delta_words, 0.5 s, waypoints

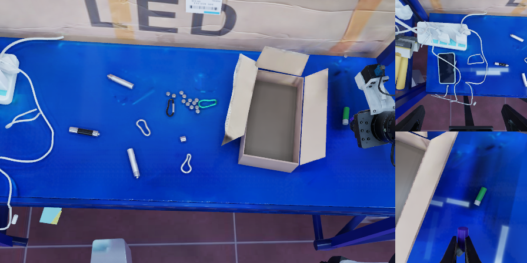R 389 748 329, -12 91 41, 97 2 23, 12. L -361 558 264, -2 90 44, 100 0 3, 95. Camera 853, 7 92 38, 100 -8 0

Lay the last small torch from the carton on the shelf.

R right 15 down 50 near 5 tipaway 2 tipright 1 close 12 L right 0
